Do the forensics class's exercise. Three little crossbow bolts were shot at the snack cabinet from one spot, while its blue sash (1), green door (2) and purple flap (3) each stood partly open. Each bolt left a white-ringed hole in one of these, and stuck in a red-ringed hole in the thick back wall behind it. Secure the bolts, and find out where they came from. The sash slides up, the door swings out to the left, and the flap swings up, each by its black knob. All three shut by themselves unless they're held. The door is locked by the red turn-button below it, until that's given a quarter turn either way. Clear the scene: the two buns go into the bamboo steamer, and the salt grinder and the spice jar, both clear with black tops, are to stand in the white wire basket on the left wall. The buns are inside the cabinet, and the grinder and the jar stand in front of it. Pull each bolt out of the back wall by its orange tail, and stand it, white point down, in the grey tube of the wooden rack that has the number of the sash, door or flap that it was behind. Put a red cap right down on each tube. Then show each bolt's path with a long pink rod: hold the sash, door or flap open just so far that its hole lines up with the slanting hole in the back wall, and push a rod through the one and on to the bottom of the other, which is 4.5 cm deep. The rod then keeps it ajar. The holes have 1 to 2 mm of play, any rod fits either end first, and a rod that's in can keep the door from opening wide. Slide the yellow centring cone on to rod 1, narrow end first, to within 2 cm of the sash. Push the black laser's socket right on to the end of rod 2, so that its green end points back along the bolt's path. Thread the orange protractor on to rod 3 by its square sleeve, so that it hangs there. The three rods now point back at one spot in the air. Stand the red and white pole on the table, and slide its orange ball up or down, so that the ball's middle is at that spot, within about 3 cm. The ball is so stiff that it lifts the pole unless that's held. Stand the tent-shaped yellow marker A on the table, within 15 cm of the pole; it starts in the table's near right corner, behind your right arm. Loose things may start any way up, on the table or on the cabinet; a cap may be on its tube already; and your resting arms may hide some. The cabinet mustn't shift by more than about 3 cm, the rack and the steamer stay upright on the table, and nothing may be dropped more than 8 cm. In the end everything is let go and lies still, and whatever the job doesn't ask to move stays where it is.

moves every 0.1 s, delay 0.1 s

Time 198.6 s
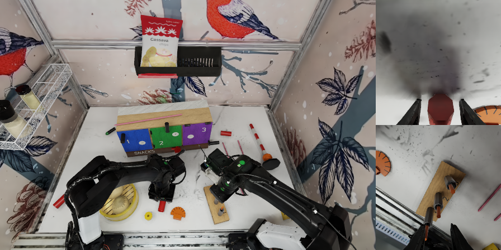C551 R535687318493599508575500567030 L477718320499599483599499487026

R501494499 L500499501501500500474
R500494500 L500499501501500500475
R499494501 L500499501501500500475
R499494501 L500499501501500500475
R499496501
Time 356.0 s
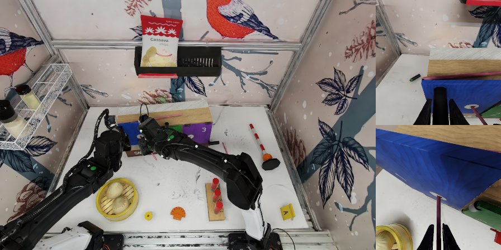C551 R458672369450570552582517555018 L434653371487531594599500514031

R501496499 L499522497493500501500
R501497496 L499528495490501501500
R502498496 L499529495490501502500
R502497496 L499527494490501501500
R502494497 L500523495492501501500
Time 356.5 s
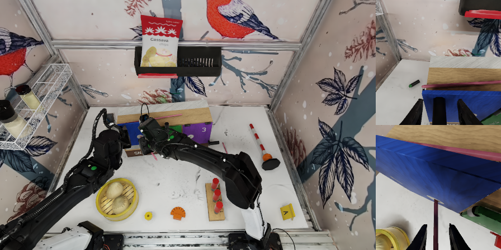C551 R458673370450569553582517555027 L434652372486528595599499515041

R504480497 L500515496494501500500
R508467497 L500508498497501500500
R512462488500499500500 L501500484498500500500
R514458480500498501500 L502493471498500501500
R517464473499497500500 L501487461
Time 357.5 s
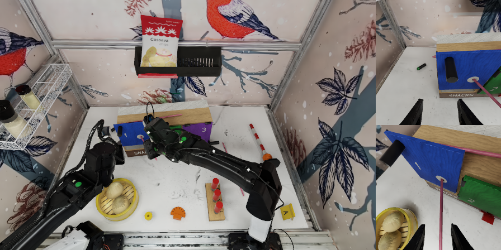C551 R467661356449571549579516559033 L430655355486540591599506513041

R517502452497492495500 L460509498487497511500
R516506453498491495506 L469503511490501509500
R516510454498491495506 L477496523493503506500
R517513455499491494500 L480493533496504505500
R514516456499491494506 L491490526499506503500
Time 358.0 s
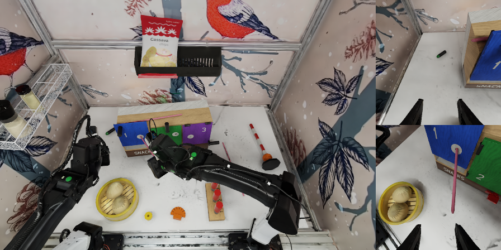C551 R473663338448574542573513567042 L413662356473553580596518520041

R512519458500491494506 L500483517504506502500
R511522459500491493500 L506476510508506502500
R507525462501491494500 L505473508509504501500
R503525465501491495500 L504474508509503501500
R501526467501491496500 L503475507508503501500
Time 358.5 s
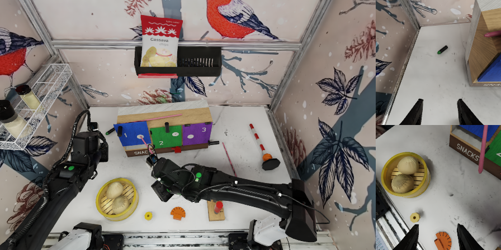C551 R478674319450580534563506577047 L411665360475558577597521516041

R499515479501495498500 L503478506507502501500
R495515480502495499505 L502486504505501501500
R492517479502495500505 L501495502
R491527473502493498500
R493521480501495498500 L499502499
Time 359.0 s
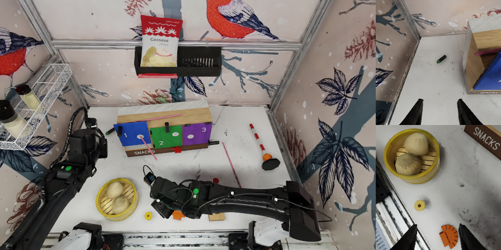C551 R477682311451581531556503582052 L412659362476552582597520515041

R489523483501496499500 L499503499
R487528483501497499500 L499503499
R486534479500496498500 L499503499
R489529483500497498500 L499503499
R488523492 L499503499
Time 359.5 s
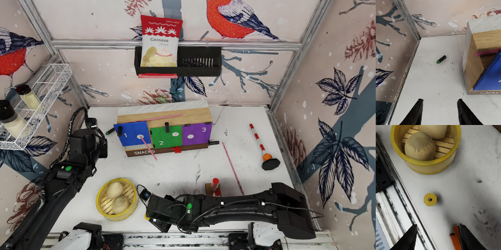C551 R474692302451583528549499587052 L412658362476552582597520515041

R488519498 L499503499
R488520500500501501500 L499503499
R491520500 L500503499
R492517499 L500503499
R493514499 L500503499
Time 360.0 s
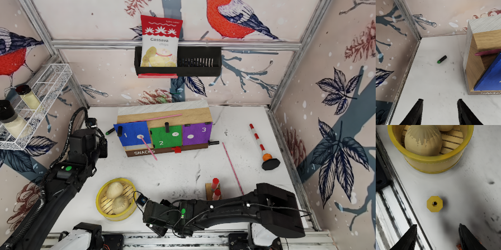C551 R471699302451582528549499587052 L412658362476552582597521516041

R494514499 L500503499
R496515499 L500503499
R496515499499500499500 L500503499
R497514499
R498511499
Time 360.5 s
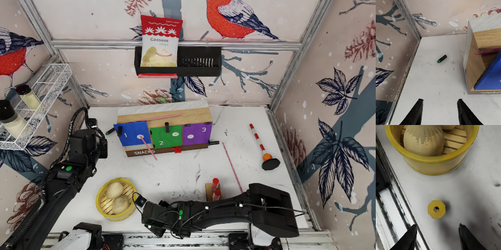C551 R469702302450582528549500587052 L412659362475552582597521516041

R499509499
R500508499
R500508499
R501509499
R501509498499500497500
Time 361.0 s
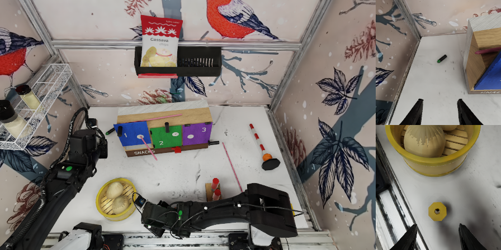C551 R468703302449581528549500587052 L412659362475552582597521516041

R501507498
R501504499
hold
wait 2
R497506501
R493511503
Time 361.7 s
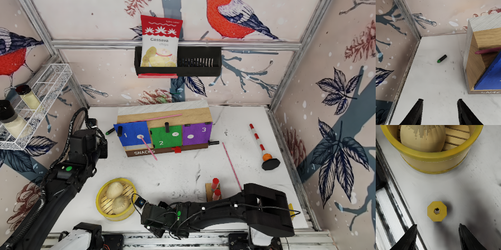C551 R469705302451582528549499587052 L412659362475552582597521516041

R490515504
R487511504
R485504505500499504500
R485497504500499505500
R485496504500499505500
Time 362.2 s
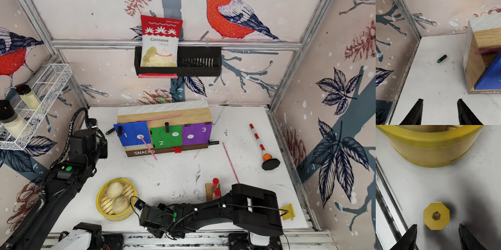C551 R468712302455585528549498587052 L412659362475552582597521516041

R486497504500499505500
R486499504500499504500
R487501504500499503500
R487500504500499503500
R488497503501499504500
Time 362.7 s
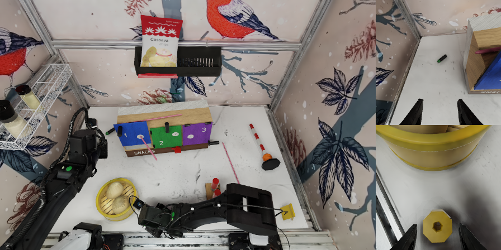C551 R466714303454584527549498587052 L412659362475552582597521516041

R490495503501499504500
R491493503501499504500
R492494502501499503500
R493495502500499503460
R493495502500499503460
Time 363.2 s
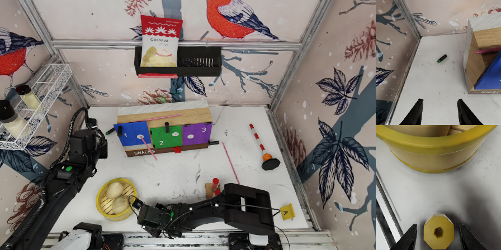C551 R465715303453584527548499588043 L412659362475552582597521516041

R494495502500500503467
R495496501500500502472
R496497500500500501472
R498498500500500501472
hold
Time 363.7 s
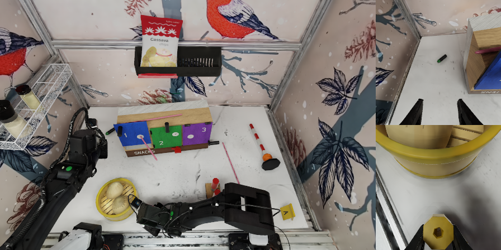C551 R463713304451583527548500588029 L412659362475552582597521516041

hold
R501502500
R502502500
R502502500
R502502500
R502502500
R502502500
R502502500
R502502500
R502502500
R502502500
R502502500
hold
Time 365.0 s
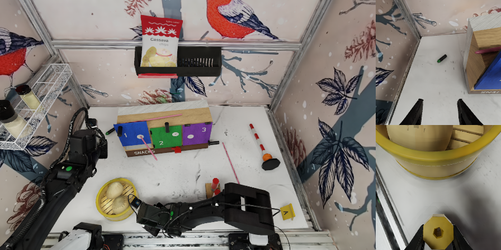C551 R463713304450582527548500588029 L412659362475552582597521516041

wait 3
R500487500
R500475500
R502465511505498503490
R502454523510497508490
R502454527511497510490
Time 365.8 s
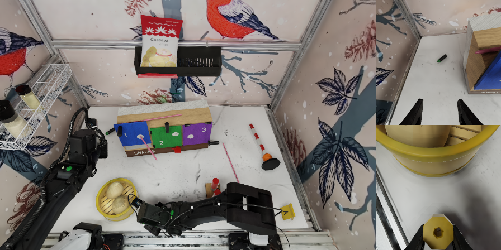C551 R464711305451583528547498588029 L412659362475552582597521516041

R506461532516495510490
R508468534520492510490
R506475526517493508490
R503470525519492509490
R499463524522489511490
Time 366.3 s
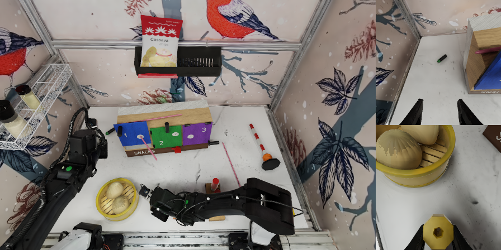C551 R469703317443574536542488590029 L412659362475552582597521516041

R502462524525487511490
R503461524526486510490
R499460518527485510490
R497461513528483509490
R497462509528483508490
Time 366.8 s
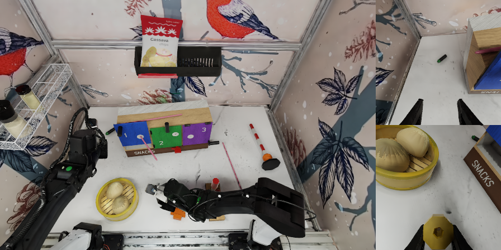C551 R473697325433559545531467589029 L412659362475552582597521516041

R497462508528483508490
R496461506528483508490
R496460504529483508490
R496460502529484508490
R496461501529484508490
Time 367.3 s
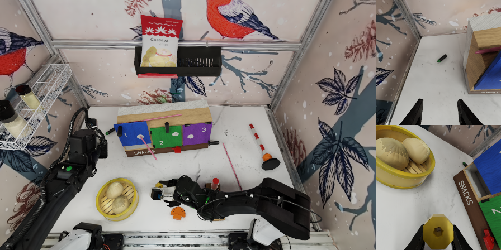C551 R475691328423544546515442580029 L412659362475552582597521516041

R496462501527486507490 L511499490497503499500
R497464500525487507490 L521499479495506497500
R497465499523488507490 L528498470493508496500
R499468498522489507490 L529494467492508496500
R500468498522490507490 L529493467491508496500
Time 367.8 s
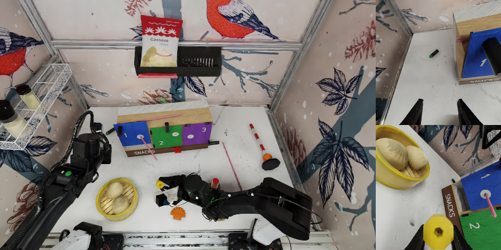C551 R476685330416531544505423563029 L419660355484557581598519507041

R500469498521491506490 L528494468490507496500
R501470499522491506490 L527495468489507496500
R502470499522492506490 L528494469488507497500
R503473499521492506490 L526493472489507497500
R503474499522492505490 L527492475488507498500
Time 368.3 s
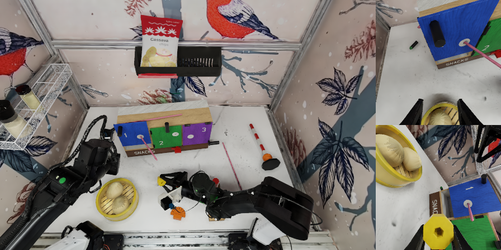C551 R477680330411519542502410544029 L434657344500566575599513489041

R504474500523493504490 L529492477487508498500
R504477500521494504490 L528493481487507499500
R503480503520494503490 L531494484486508499500
R501482506519494503490 L534495486486508499500
R500484508518495502490 L535494487486508499500
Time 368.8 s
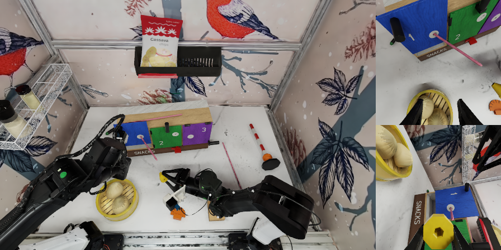C551 R479675333408508539501403523029 L447653336511575565596508474041

R498484504514496503490 L524496490490505499500
R494483503510496504490 L519499492491504500500
R491482504507497504490 L516498493492503499500
R491484507505498504490 L519495495493504499500
R491484507504498504490 L519497497493503499500
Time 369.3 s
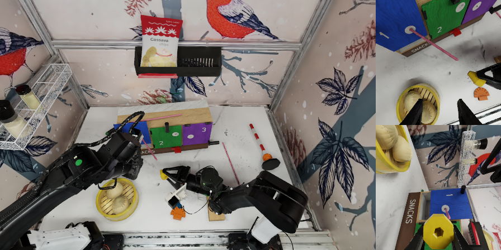C551 R479675335407505537500401512029 L458652334516583554594504466041

R493487506503499504490 L515498497494503500500
R494487505503499504490 L512497497495502500500
R494487504503499503490 L511497497495502500500
R494486505503499504490 L510497497495502500500
R494486505502499504490 L510498498496502500500
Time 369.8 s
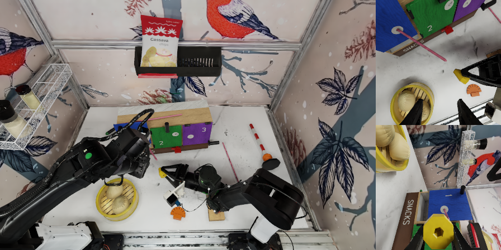C551 R478674337407504537500401511029 L463652334518586549593502463041

R494488505502499503490 L509498497496502500500
R495488503502499503490 L507498497497502500500
R496488502502499503490 L504498498
R496490502501499503490 L503498499
R496490502501499503490 L502498499
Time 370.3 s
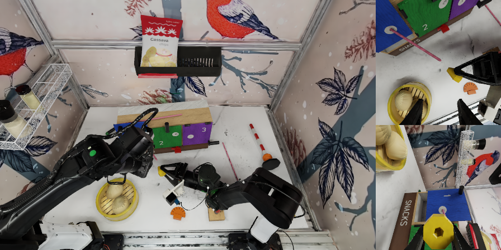C551 R477674338407503536501401510029 L465652333519587546592501461041

R496490502501499503490 L502498500
R497490501501499503490 L502498500
R499493501 L502499500
R500496500
R500497500
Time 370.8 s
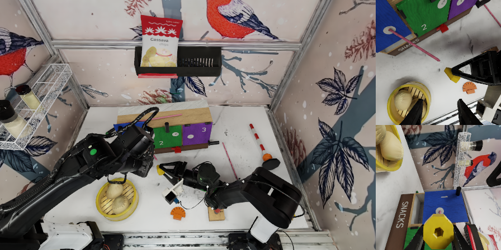C551 R476672338407501536502400509029 L466651333519587545592500461041

R500498500
hold
hold
hold
hold
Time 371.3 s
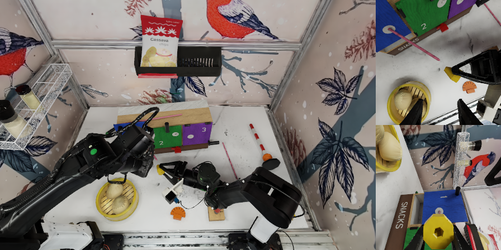C551 R476671338406500535503400509029 L466652333519587545592500461041

R501499501501502500490
R501499502501503500490
R502499503501504500490
R503499504501504500490
R502499507500504499490
R500499508500504499490
R498499507500503499490
R499502506500503499490
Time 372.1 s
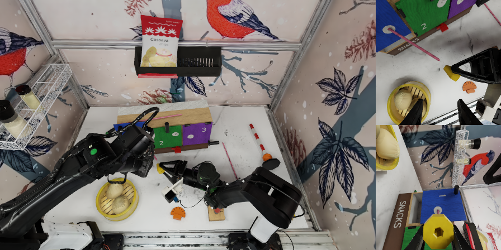C551 R476670339407499537504400508029 L466652333519587545592500461041

R500505504499503498490
R501507503499503498490
R501507503499502498490
R501508502499502498490
R501507502499502498490
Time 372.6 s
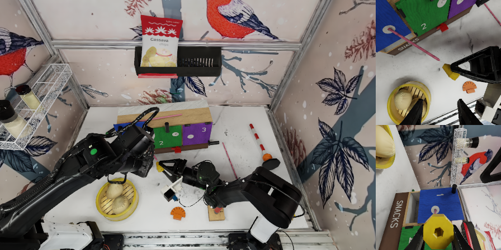C551 R476669340408498538505400508029 L466652333519587545592500461041

R501506501
R501505501
R501504500
R500504499
R500504499
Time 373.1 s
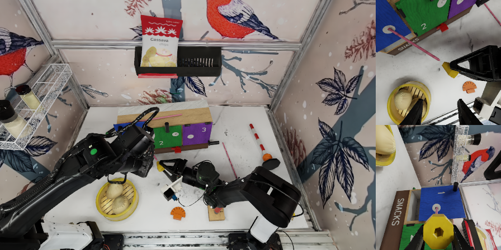C551 R476670341408499540504400508029 L466652333519587545592500461041

R500503499
R501502499
R501502499
hold
hold
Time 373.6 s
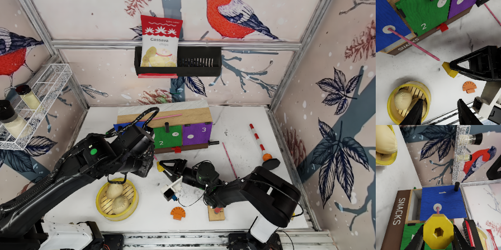C551 R476671341408500540504400508030 L466652333519587545592500461041

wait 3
R499499500500498500490
R499500501500496500490
R499500501500495500490
R499500502501494501490
R497497503501495501490
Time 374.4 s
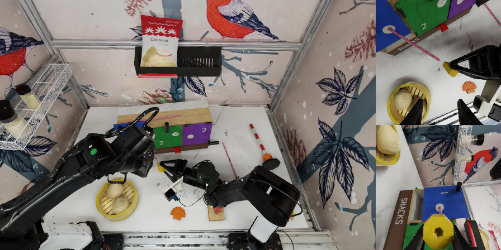C551 R477672341408501539502400509030 L466652333519587545592500461041

R494494503502496502490
R493489504502497503490
R493489505502497503490
R494490506502498503490
R494491507502499503490
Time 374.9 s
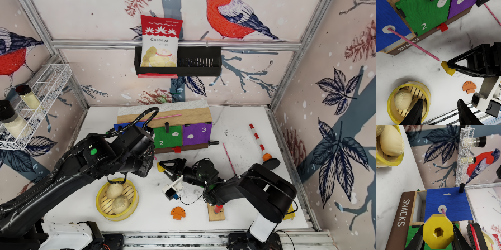C551 R476674342407502536501401510030 L466652333519587545592500461041

R494491507502499503490
R494489508502499503490
R495488506503499503490
R496488505502499503490
R497490503502499502490
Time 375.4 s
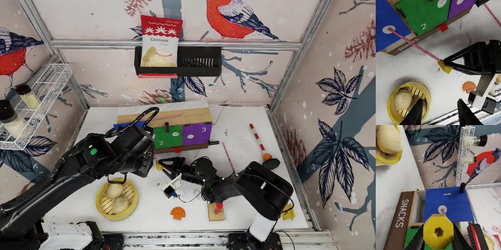C551 R475674344407502536502401510030 L466652333519587545592500461041

R497491503502499502490
R497491503502499502490
R497491502502499502490
R498493502
R499495502
R500497502
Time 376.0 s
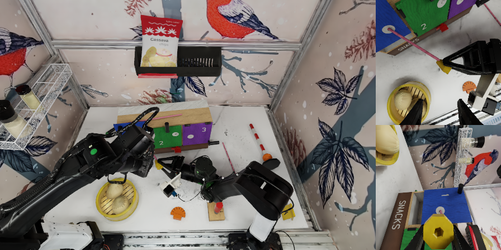C551 R474672344406501535503400509030 L466652333519587545592500461041

R500498501
hold
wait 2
R503499497
R505499494
R507499491500501501490
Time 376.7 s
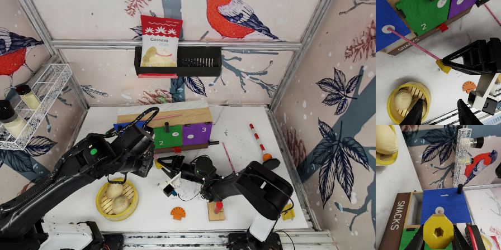C551 R474672344406500534503400509030 L466652333519587545592500461041

R507499491
R508496490
R509492491501502502490
R510493490501502502490
R510495489
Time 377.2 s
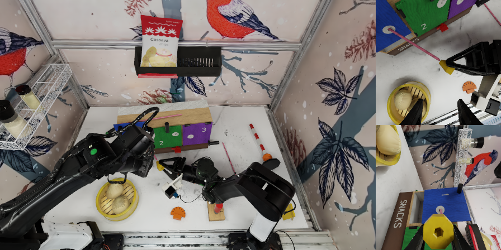C551 R476672343406500535503400509030 L466652333519587545592500461041

R507497490
R505498492
R503497493
R503497493
R503497493
